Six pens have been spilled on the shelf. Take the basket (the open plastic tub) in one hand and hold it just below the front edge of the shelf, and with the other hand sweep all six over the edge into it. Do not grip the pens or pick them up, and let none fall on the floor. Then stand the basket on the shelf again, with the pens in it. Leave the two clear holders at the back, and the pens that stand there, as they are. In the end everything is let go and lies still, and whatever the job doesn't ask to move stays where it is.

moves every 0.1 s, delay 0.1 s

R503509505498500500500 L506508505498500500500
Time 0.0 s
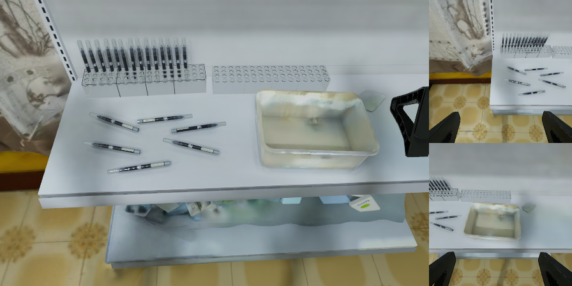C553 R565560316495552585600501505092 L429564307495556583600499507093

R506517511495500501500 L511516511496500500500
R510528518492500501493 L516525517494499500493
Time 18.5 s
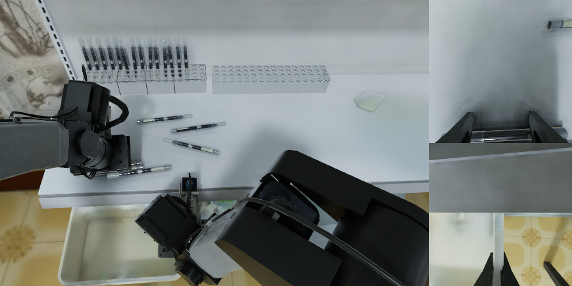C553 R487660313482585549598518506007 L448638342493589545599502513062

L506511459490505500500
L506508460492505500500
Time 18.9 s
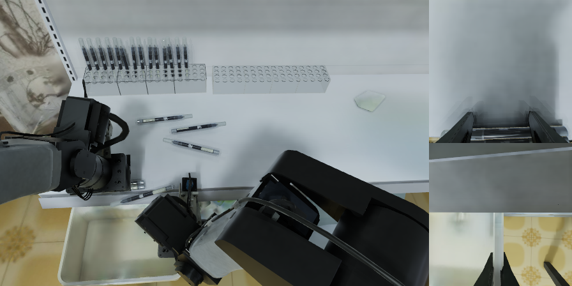C553 R487660313482585549598518506007 L450638330495591541600501509062

L502483479499503501500
L501475502503502501500
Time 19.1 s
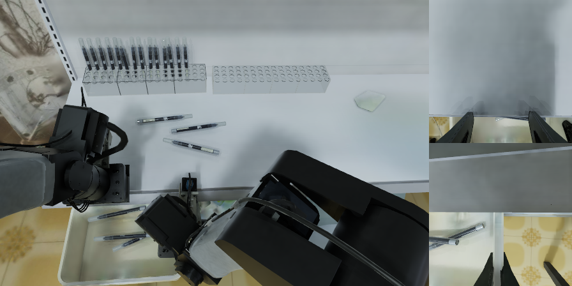C553 R487660313482585549598518506007 L451636325496592539600501508062

L499475518504502502500
L498479526502501502500
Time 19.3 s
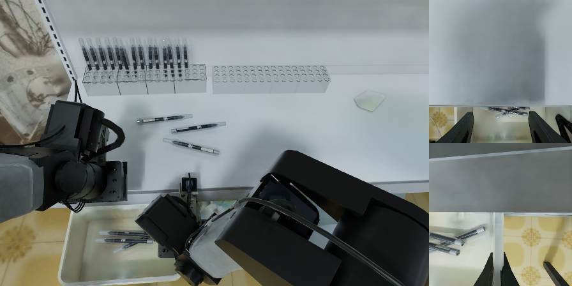C553 R487660313482585549598518506007 L451632325496591542600501507062

L500480538503501502500
L502488542502501502500
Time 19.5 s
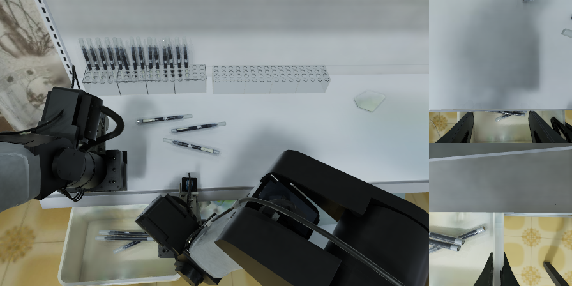C553 R487660313482585549598518506007 L452626329497589545600500507062

L502496541500501502500
R505500500 L507502539499501502500
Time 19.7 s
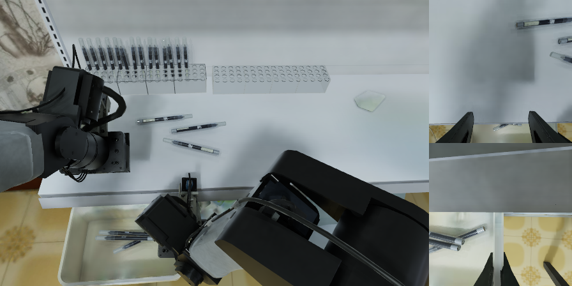C553 R487660313482585549598518506007 L453623336497588548600499507062

R511500500 L513504540500500502500
R515501500 L517506538
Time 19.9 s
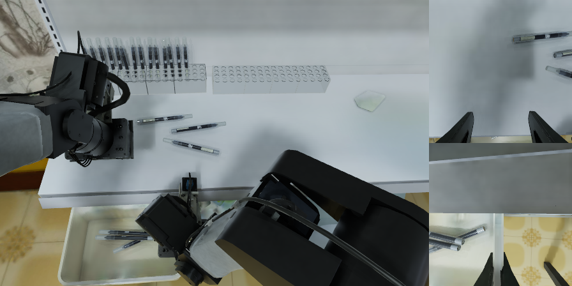C553 R487660314482585549598518506007 L454622341497587549600499507062

R520500499 L519508537499499503500
R521497500 L519509538499498503500
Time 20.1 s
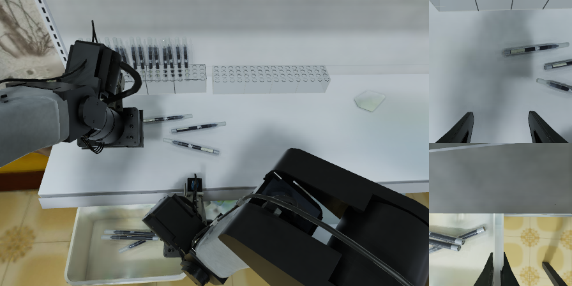C553 R490661314482585550598517506007 L458621349498586550600499505062

R525497499 L519510538499498503500
R526497499 L519511537499497503500
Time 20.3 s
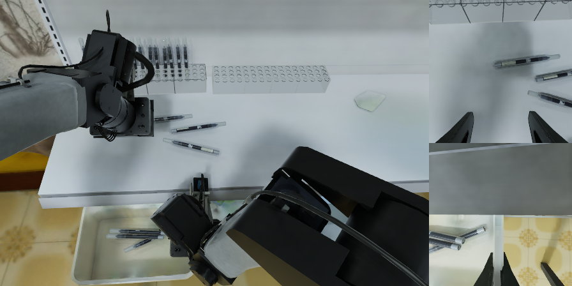C553 R493661314482585550598517506007 L462620355498586551600499504062

R526497498 L519512538499497502500
R525497498 L519512537499497502500
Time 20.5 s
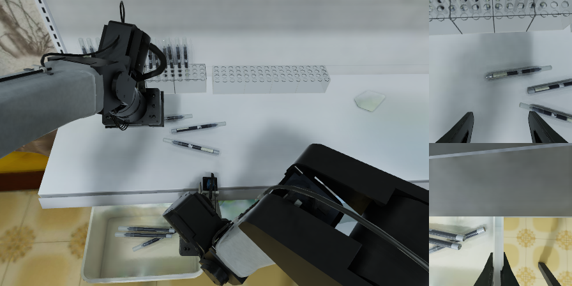C553 R498661315483585550598517505007 L467620361498585552600500504062

R525497498 L519513538499497503500
R525497498 L519514538499497503500
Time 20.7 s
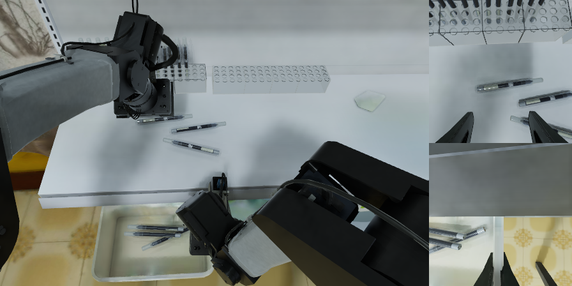C553 R501661315484585550599516504007 L470620365498585553600499504062

R524497498 L519515538500497503500
R522497498 L518518537500497503500
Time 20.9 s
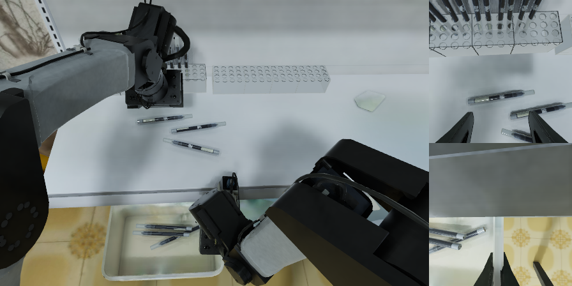C553 R507661316484585551599516504007 L475619373498584554600499504062

R519496497 L516521535499497503500
R516496497 L514522531499497503500
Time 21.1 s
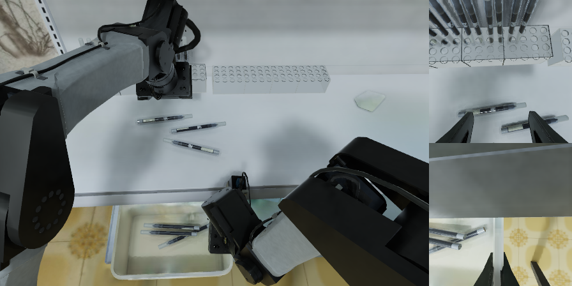C553 R512661316484585550599516503007 L479619379498584555600499505062

R511496497 L510522525499497503500
R510496498 L505526518498497503500
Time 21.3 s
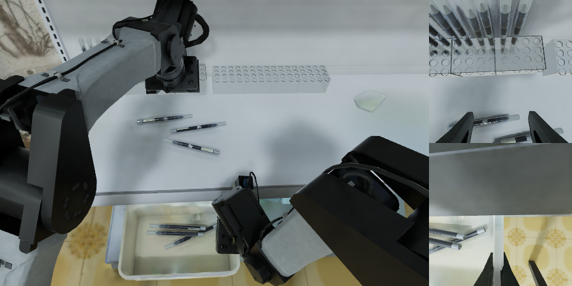C553 R515661316484585550599516504007 L482620384498583556600499505062

R509497498 L501530513498497503500
R509497498 L498533510497498503500
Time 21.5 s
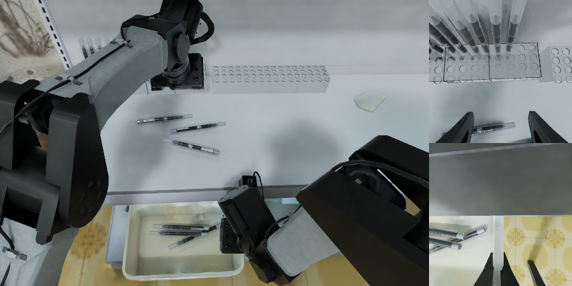C553 R517661316484585550599516504007 L483620386498583556600499506062

R507497497 L498533508497498503500
R505496496 L498528507498498503500
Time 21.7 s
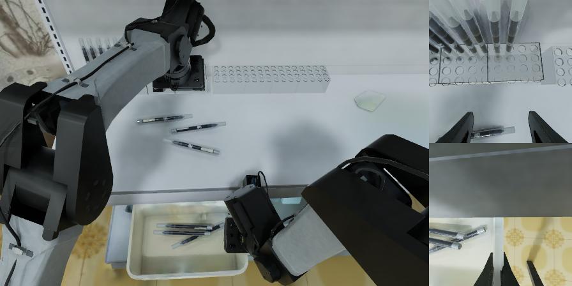C553 R518661316484585550599516504007 L484623387497583556600499506062

R502496496 L497526504499498503500
R499496497 L496525503
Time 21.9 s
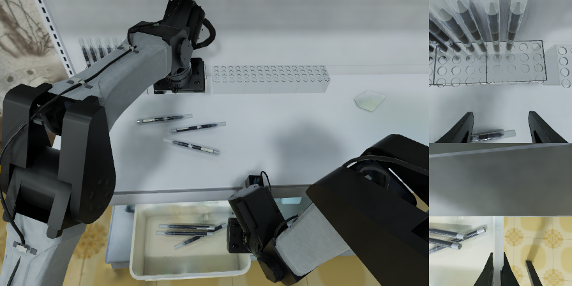C553 R519661316484585550599516505007 L484624387497583555600500506062

R498496497 L495530498498499503500
R498496497 L494533493497499503500
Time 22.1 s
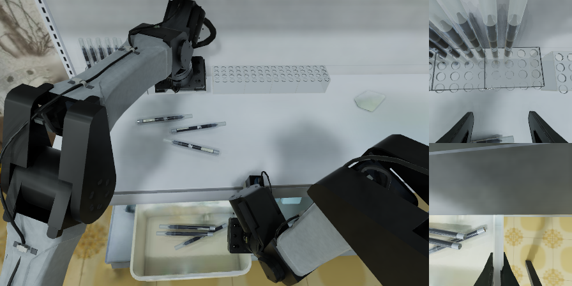C553 R520661316484585550599516505007 L484624389497581558600499506062

R498496498 L494525494498499503500
R499497500 L495513496498499503500
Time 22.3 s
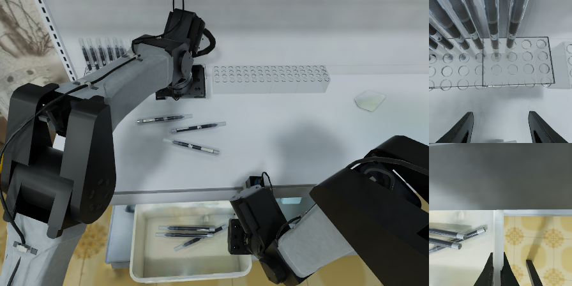C553 R519661315482585549598517505007 L484630388497582557600499506062

L496502500
L496500501
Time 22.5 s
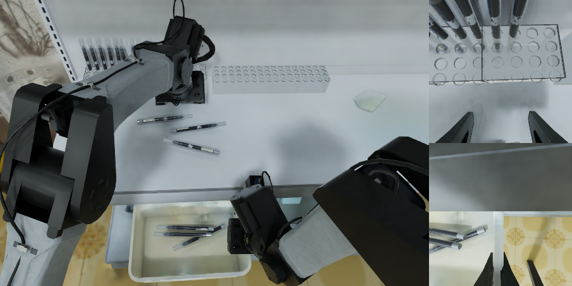C553 R519660316482585549598518506007 L483632387497583556600500506062

L496499501
L496499501
L497500501
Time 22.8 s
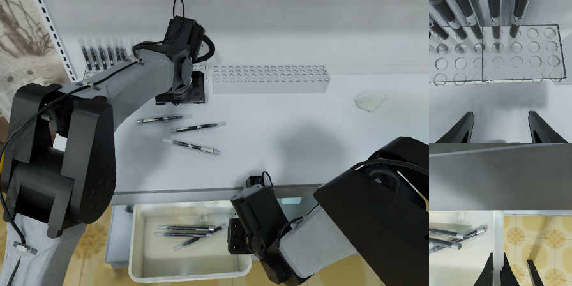C553 R519660315482585549598518506007 L483632387496583556600500507062

L498499501
hold
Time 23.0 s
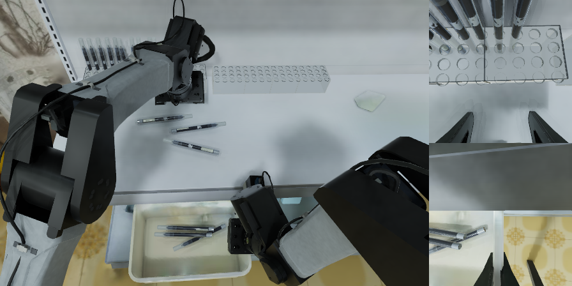C553 R519660315482585549598518506007 L483632387495583556600501507062

hold
L500499502
